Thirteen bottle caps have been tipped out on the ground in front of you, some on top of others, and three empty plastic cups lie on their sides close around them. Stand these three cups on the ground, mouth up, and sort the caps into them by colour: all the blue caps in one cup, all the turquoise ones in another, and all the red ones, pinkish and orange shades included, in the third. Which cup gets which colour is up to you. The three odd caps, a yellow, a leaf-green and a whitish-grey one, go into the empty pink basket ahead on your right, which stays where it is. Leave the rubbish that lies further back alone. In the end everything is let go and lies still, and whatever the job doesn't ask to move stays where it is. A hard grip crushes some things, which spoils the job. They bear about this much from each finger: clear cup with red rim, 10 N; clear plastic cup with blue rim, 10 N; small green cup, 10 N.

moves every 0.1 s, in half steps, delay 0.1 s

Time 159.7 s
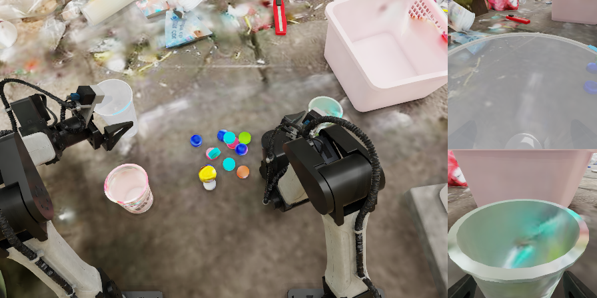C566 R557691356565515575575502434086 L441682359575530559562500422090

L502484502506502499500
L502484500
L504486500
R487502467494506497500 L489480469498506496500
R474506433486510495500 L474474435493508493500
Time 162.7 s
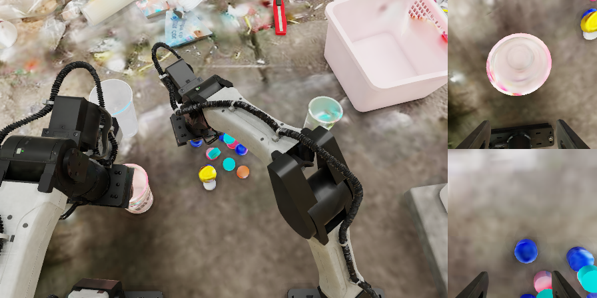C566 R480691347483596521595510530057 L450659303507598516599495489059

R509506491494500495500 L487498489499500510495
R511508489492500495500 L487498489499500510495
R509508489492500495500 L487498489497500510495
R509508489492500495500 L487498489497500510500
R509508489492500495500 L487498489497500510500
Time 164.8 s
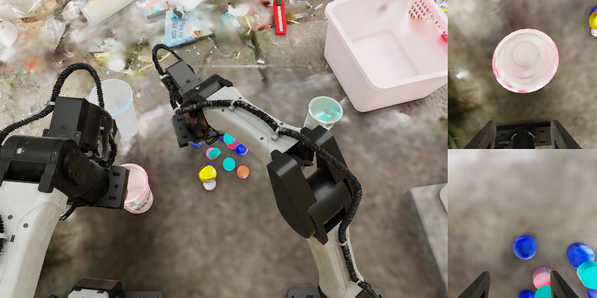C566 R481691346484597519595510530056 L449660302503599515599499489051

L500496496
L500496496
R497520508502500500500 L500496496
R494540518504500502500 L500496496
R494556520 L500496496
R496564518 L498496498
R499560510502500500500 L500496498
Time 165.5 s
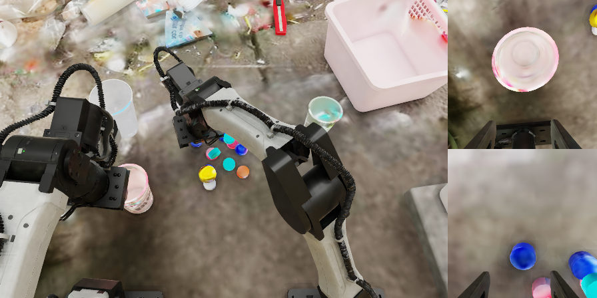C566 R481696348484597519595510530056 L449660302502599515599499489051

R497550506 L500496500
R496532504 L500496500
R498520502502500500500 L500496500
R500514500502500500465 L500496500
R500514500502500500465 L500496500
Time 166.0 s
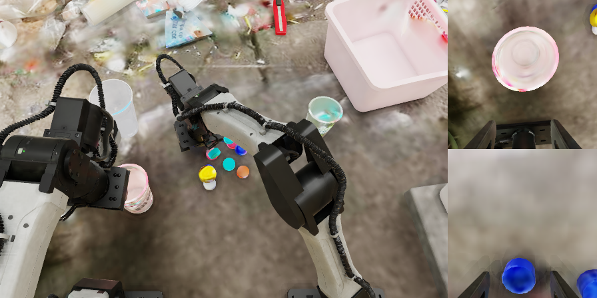C566 R481702348484597518595510530047 L449660302502599514599499489051

R500512500502500500482 L500496500
R500512500502500500493 L500496500
R500512500502500500493
R500512500502500500493
R514482483496500498490 L522498520500508500500
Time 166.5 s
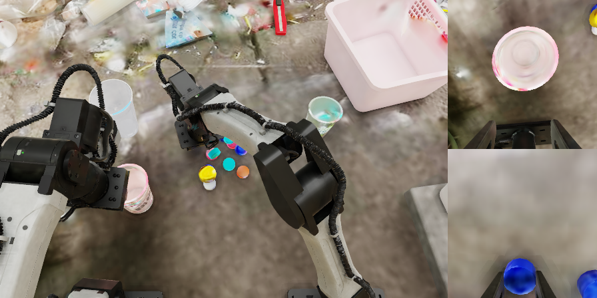C566 R481702349484597518595510530028 L449660302502599515599499489051

R527452466493498493490 L544498540500516502500
R560414461489498491490 L570498565498526502500
R590374462487500491490 L583498582496530504500
R626360486489502493490 L590498589498532504500
R646362504492502495490 L592500591498534502500
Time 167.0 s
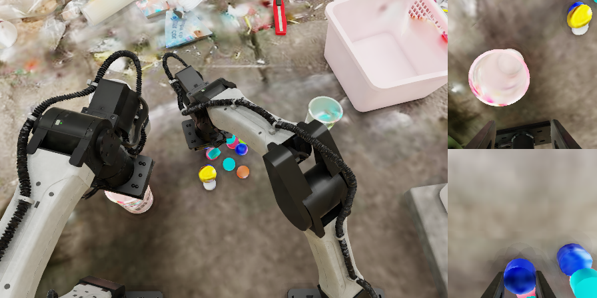C566 R489697346489599512595507529028 L460659308503599510596500472051

R658380509491502493490 L592500591498536502500
R661396499487500491490 L594502591498538502500
R656402491485498491490 L596512591498542502500
R652398486485498493490 L594522587498544502500
R650394490489498493490 L589546581496544504500
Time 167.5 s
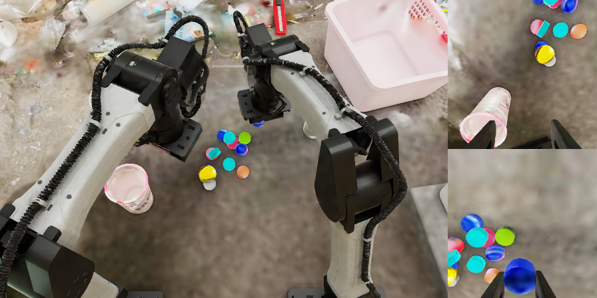C566 R521681352495600506598504522028 L480659326504600509587501451050

R649394492488498495490 L585564578496546504500
R641412497495500493490 L570590565496546504500
R635436501495500491490 L561608560498546502500
R599498497487500493490 L542612546500542500500
R566542498483500492490 L531616535500538500500
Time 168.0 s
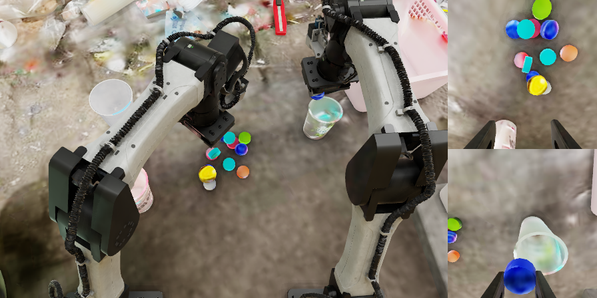C566 R554664360497600509599502515028 L494673337501600504571502429050

R529558487480498494490 L516606518496526500500
R510552479484498495490 L509592509494514501500
R504530480492498495490 L509566509496508500500
R503512490 L509548509498506498500
R502494498 L509538509498506498500
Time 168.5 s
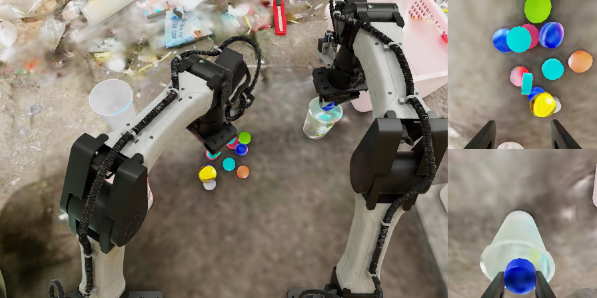C566 R557675357497600498599503515028 L495684337500600502565501424050

R502486498 L507536507498506500500
R501488494 L505534507496506500500
R501486492 L506534505496506500500
R501488492 L506534505496506500500
R503488492 L506534505496506500500
R503488492 L506534505496506500500
R503488490 L506534505496506500500
R501488490 L506534505496506500500
R501488490 L506534505496506500500
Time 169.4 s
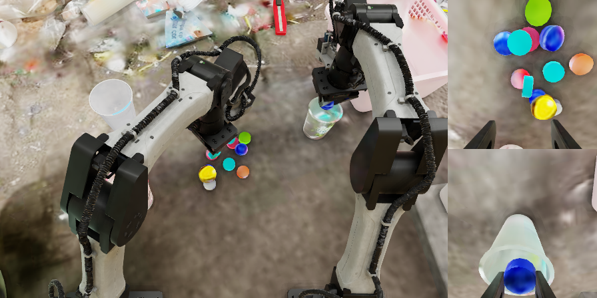C566 R557675358497600500599503515028 L495684338501600502565501424050

R503486490 L504532502
R503488490 L504522500
R503488490 L502510500
R501488490
R501486490
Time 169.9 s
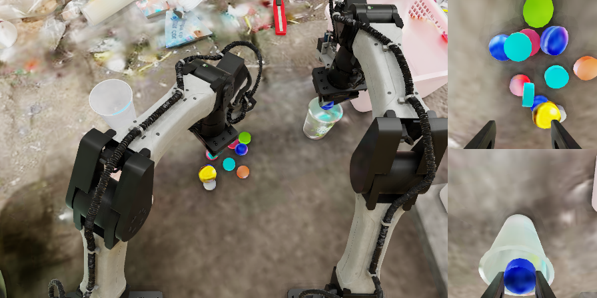C566 R557675358497600500599503515028 L495688338500600501563501422050

R501486490
R503486490
R503486490
R501486490
R501486490
R501486490
R503486490
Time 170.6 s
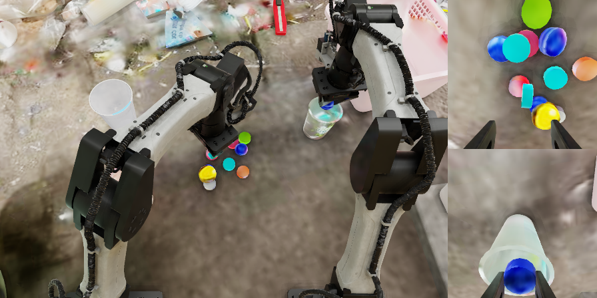C566 R557675358497600500599503515028 L496688338501600501563500422050

R503486490
R501496492 L506520505502498498500
R499506494504500496490 L511540509506498497500
R497516490 L510556505
R497514486502500496490 L510558505504498498500
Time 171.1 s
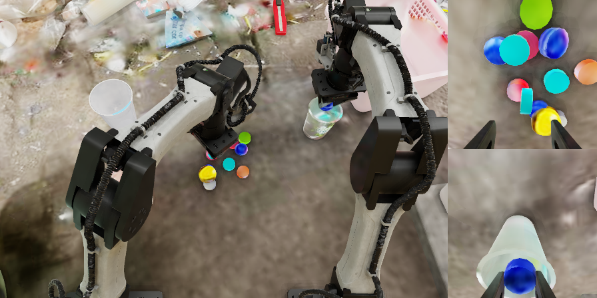C566 R557679357497600498599503515028 L496693337501600501563500422050

R497496492507500495490 L512548505502498500500
R498482496509500495490 L512536505
R499474494509500495490 L508520503
R499468494507500495490 L504508500502498500500
R499466492507500495514 L506500503502498500460
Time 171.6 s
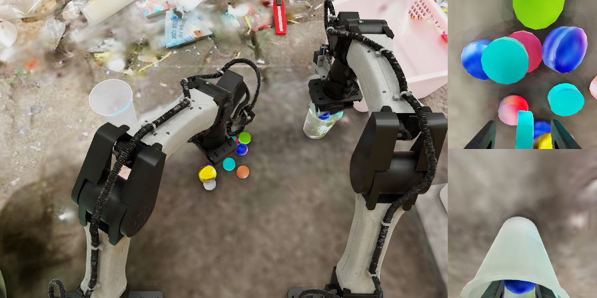C566 R557684357497600496599503515028 L496701337501600500562500422050

R499464492507500495508 L506498503502498500460
R499464492507500495505 L506498503502498500475
R499468492507500495500 L506498501502498500495
R499468492507500495500 L506498501
R499468492507500495500 L504498500
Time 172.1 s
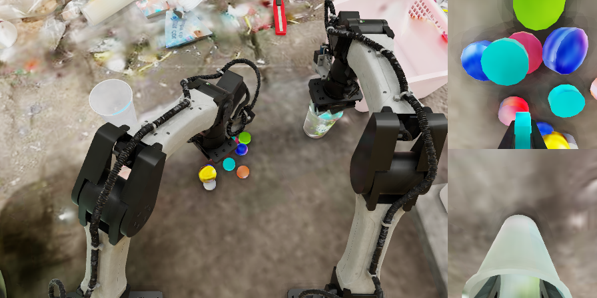C566 R557683357497600497599503515036 L496701337501600501562500422011

R499468492507500495500 L504498500
R498438480500500496500 L497466490496496504490
R497410468494500495500 L490434479491496507490
R483376470502502496500 L471390485493480505490
R468356473508504497500 L456352498498464504490
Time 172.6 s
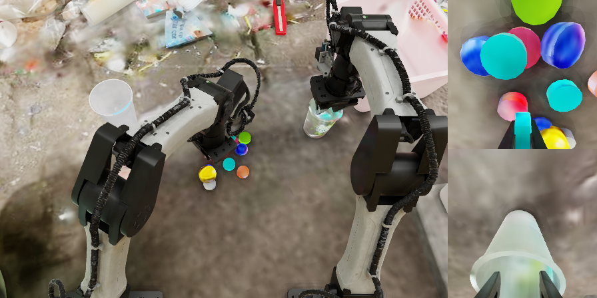C566 R557678357497600498599503515036 L495698337500600499563499422011

R424402459506506497500 L420344513502450500490
R389446445502506498500 L387342523504442500490
R364488425498506498509 L363352525504438500490
R361510423496506500509 L362362519502438500490
R368516431500508500509 L368368520506438499490
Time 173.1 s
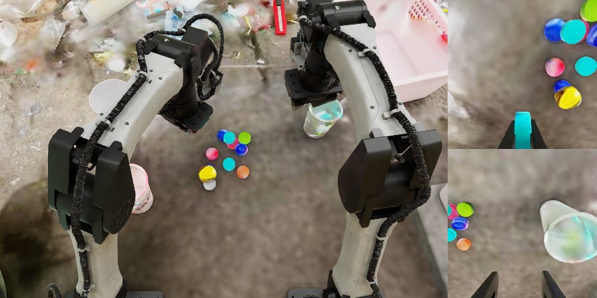C566 R535668347498600498598502518044 L476675347501600501585500447011

R373512442506510501505 L373368522510440499490
R371510444508512501507 L375372528520440496490
R369508441508512501505 L372382532529440495490
R369508443510510503507 L379426525520442496490
R369512443508508503505 L387452523516444496490
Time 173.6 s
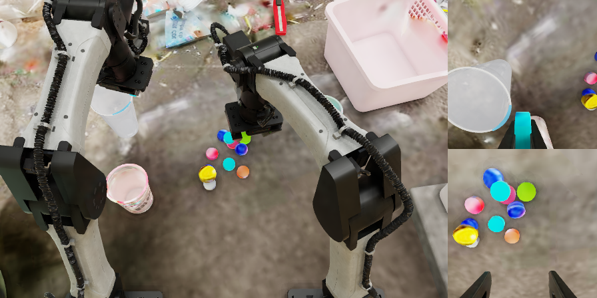C566 R509674335499600497598502521054 L452657358502599515598502478011

R384524453508506503506 L427494511502454496490
R397540462508506503500 L462530502490464497490
R436564480504506500505 L488544499484476498490
R467586493500506498500 L500546496482488498490
R494582497497506494500 L501528494488492501490
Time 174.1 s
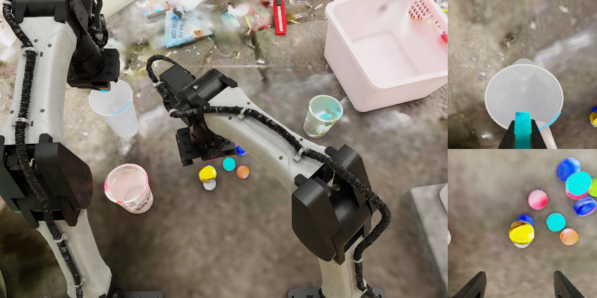C566 R488681325496600501597504524064 L439661360500599513600500501011

R504566496497506494500 L501510494492494501490
R504540500498504496500 L501500492496494500490
R504522500 L501498492496494500490
R502514502 L501496492498494502490
R502514498 L501496492498494502490
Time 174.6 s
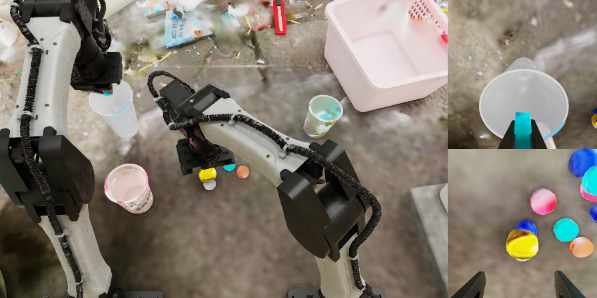C566 R488688325496600500597504523064 L439663361500599511600500502011

R504514496499504494500 L501496492498494502490
R506514497499504494500 L501496492498494502490
R506514497499504494500 L501496492498494502490
R508514499499504494500 L501496492
R508514499499504494500 L499496492
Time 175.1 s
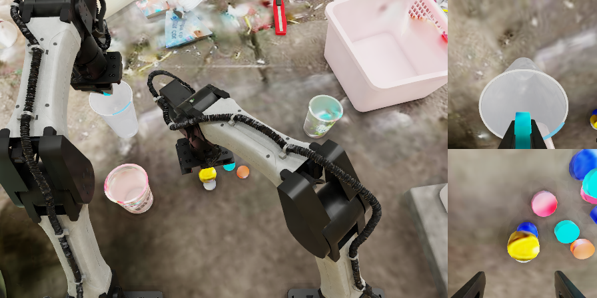C566 R487688325496600500597504523064 L439663361500599511600499503011

R508514497497504494500 L499496492
R508514497497504494500 L499496492
R508514497497504494500 L499496492
R506514497497504494500 L499496492
R506514497497504494500 L499496494
